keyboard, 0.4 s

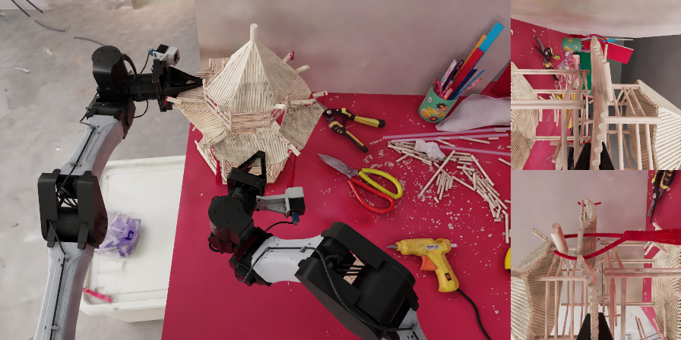R 19 728 444, 34 0 94, -1 100 1, 5. L -114 728 630, 100 0 8, 0 -100 2, 7. Camera 887, 1 87 50, 100 -1 0

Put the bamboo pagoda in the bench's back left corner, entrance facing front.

R> a2 r2 w1 q1 j1 x1 L> a1 r1 x1
